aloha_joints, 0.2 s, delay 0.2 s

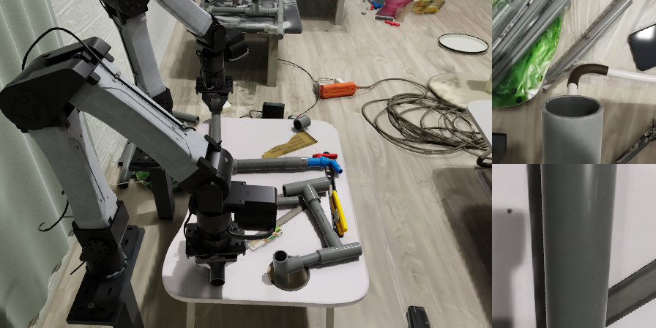R joints -1 84 39 -46 -9 -98, 202 -178 19, -3 16 -99, 99 11 -1, 27. L joints 44 83 37 -39 -8 -51, 146 375 19, -2 17 -98, 100 9 -1, 27. Camera 275 -654 653, -3 77 -64, 100 4 0
[0.770, 1.443, 0.650, -0.676, -0.137, -0.894, 0.28, -0.022, 1.466, 0.676, -0.810, -0.154, -1.710, 0.28]

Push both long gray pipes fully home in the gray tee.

[0.742, 1.416, 0.629, -0.691, -0.129, -0.929, 0.00, 0.006, 1.467, 0.673, -0.807, -0.166, -1.685, 0.00]
